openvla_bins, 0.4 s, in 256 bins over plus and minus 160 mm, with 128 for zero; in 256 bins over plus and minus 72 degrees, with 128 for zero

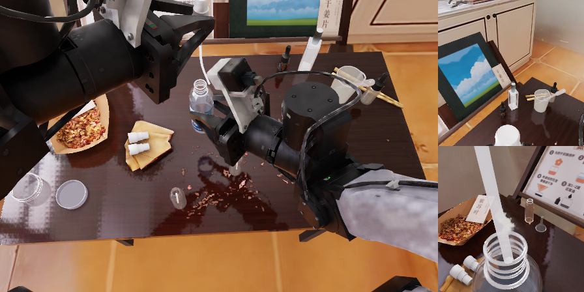R -23 -59 482, -78 -42 47, 61 -69 39, 37. L -23 -132 325, 71 -50 49, 68 67 -30, 20. Camera 551, 2 -42 -91

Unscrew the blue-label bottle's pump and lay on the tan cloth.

128 128 128 128 128 128 72 128 128 128 128 128 128 23
